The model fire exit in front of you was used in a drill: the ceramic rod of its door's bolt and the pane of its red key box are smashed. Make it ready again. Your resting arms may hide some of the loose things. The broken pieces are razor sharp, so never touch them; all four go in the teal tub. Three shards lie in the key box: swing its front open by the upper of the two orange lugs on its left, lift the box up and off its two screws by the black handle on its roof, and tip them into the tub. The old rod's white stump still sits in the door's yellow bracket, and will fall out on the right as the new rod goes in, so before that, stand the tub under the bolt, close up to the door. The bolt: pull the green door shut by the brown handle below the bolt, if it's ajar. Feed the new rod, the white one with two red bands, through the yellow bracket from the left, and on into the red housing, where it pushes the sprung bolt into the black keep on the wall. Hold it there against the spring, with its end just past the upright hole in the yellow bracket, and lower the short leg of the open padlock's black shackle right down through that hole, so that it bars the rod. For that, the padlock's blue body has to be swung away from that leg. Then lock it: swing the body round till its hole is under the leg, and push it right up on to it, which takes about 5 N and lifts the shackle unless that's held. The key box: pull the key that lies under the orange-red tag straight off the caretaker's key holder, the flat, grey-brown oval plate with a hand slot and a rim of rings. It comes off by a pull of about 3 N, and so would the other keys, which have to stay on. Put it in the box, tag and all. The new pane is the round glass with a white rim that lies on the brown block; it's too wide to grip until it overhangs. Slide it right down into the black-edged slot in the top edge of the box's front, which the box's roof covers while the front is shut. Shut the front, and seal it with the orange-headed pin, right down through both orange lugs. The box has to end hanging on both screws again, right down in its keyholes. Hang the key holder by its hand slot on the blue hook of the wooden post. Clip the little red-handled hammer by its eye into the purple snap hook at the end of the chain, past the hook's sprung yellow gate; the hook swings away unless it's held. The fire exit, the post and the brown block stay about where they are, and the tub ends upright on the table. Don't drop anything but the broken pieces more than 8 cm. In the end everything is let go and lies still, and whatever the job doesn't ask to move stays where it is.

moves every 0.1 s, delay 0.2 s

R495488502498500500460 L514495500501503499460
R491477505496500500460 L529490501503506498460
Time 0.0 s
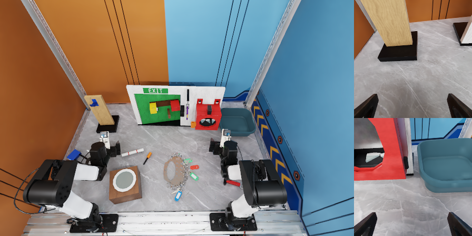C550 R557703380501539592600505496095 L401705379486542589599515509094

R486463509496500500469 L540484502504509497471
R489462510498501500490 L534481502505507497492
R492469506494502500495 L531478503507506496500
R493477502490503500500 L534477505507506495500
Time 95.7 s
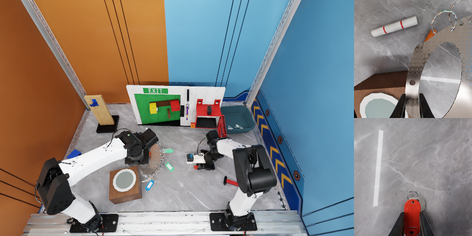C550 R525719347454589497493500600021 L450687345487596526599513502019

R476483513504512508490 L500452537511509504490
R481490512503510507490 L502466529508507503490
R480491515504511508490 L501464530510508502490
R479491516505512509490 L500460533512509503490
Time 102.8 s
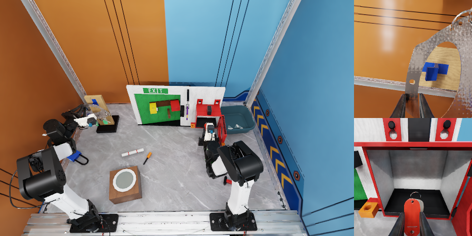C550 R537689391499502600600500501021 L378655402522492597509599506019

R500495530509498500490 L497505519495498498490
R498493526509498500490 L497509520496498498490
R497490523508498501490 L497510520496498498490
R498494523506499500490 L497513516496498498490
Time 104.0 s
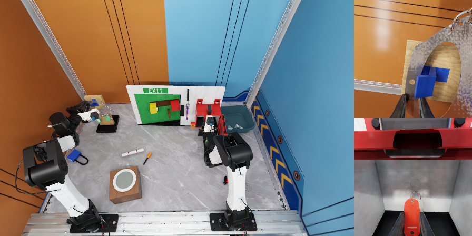C550 R538689406499492600600501501021 L377660413521496598512599502019

R498504500 L501512499
R499502500 L501510498
L501509498
L501508497
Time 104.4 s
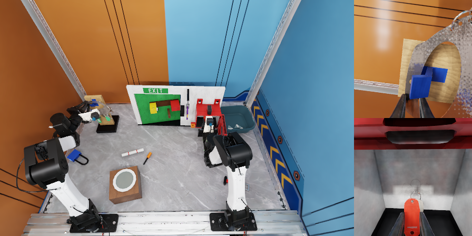C550 R538690406498494600600500502021 L377661414521495598511599503019

L501509497
L501510497
L501510497
L501508498
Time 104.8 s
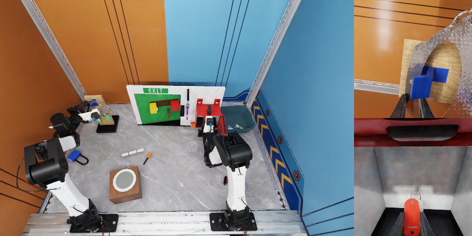C550 R538690406498494600600500502021 L377661414521495598511599503019

L501505499
L500505499
L500505499
L500505500
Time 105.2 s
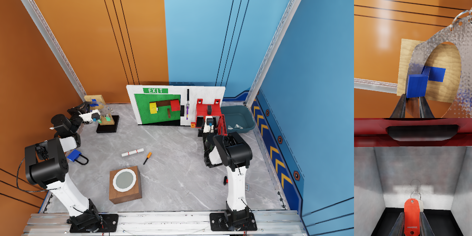C550 R538690406498494600600500502021 L377662413520494598511599504019

L500505500
L500505500
L500505500
L500505500
L500505500
L500505500
R500499500500500500520 L500505500499500500515
R500500500500500500520 L500505500499500500515
R500499500500500500518 L500504500499501500512
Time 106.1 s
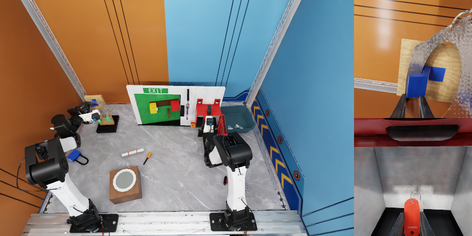C550 R538690406498494600600500502022 L377662413520494598511599504021

hold
L500497501
L501497501
L500496501
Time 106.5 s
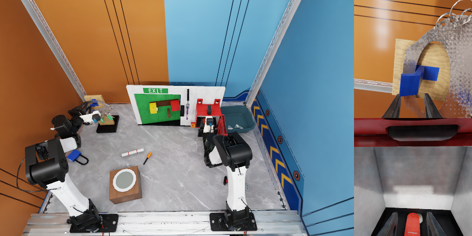C550 R538690406498494600600500502040 L377664413520496598511599502032

L500496501
R498497490 L497496491
R496493479 L493496482501499500500
R495492465498500500500 L490497470
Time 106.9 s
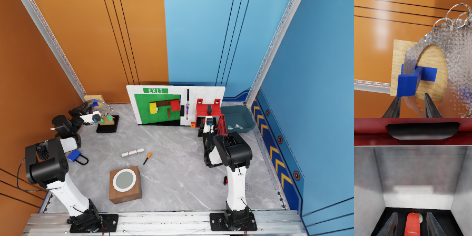C550 R538690406498494600600500502040 L378664413521496598511599501032

R492486457497500501500 L489494461
R494484460497501501500 L492485462505499501500
R491490462493499503500 L500483460501500502500
R488499462488497505500 L506488457496500502500
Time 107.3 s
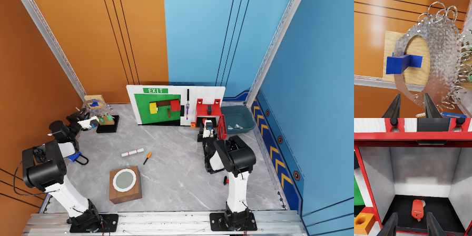C550 R534687393495498600600499505040 L374668403519500598513599498032

R488506466486496505500 L508492460494500502500
R484511471483493507500 L514500462487499502500
R480518475480490509500 L519512464480498501500
R484522481482492507500 L516517472481498500500
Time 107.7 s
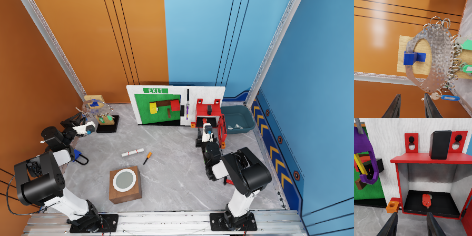C550 R530683384488505599599505512040 L377664391519505598510599493032

R479524479481489508500 L516522470478497500500
R476526478479486509500 L517530467474496500500
R480521481483489507500 L513528472478496499500
R477516480484487509500 L516525467477496500500
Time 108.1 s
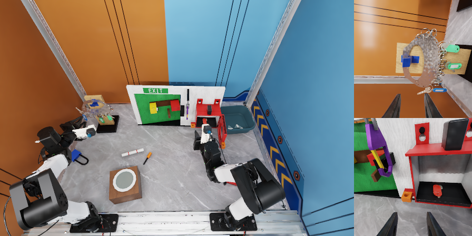C550 R525685379479518596597513519040 L381665384518520596510597478032

R473515479483486510500 L517529464475495500500
R478511484486488509500 L513524470479496500500
R475506483486487510500 L514519467478496501500
R471504483485486511500 L514520464476495501500
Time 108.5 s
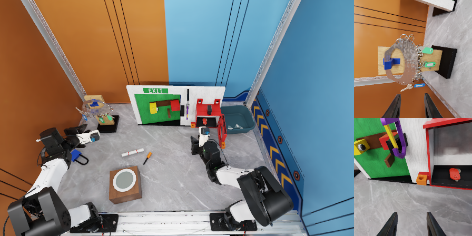C550 R518689373464530588593524529040 L388670374516540590510590458032

R476502485488489510500 L512514471481496502500
R473501483487487511500 L514512467480496502500
R472503481485486511500 L514514463477496502500
R476501485488488510500 L512511469482496502500
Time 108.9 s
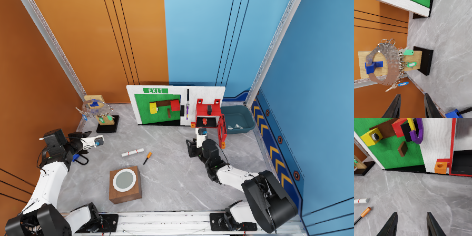C550 R513691370454536581587534535040 L392674367514555583511582444032

R473499483487487511500 L513511465480496502500
R471499480485486512500 L514515460478495502500
R476498483488488510500 L511511468482495501500
R473499481487487510500 L512511464480494501500
